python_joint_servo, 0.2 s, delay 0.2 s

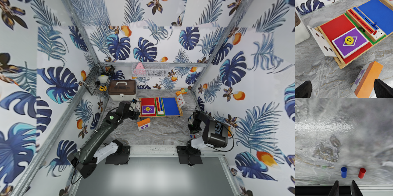R joints -19 86 43 -63 6 -20, 143 -374 41, -30 -2 -95, 2 -100 1, 19. L joints -30 55 62 -49 0 0, 247 161 270, 63 -37 -68, -50 -86 0, 89. Camera -122 62 899, 63 0 -78, 0 -100 1
right.servo_j([-0.338, 1.503, 0.758, -1.098, 0.113, -0.341])
right.gripper.move(0.019)
left.servo_j([-0.522, 0.966, 1.076, -0.856, 0.008, 0.004])
left.gripper.move(0.089)

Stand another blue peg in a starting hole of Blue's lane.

right.servo_j([-0.340, 1.507, 0.758, -1.146, 0.121, -0.353])
left.gripper.move(0.090)
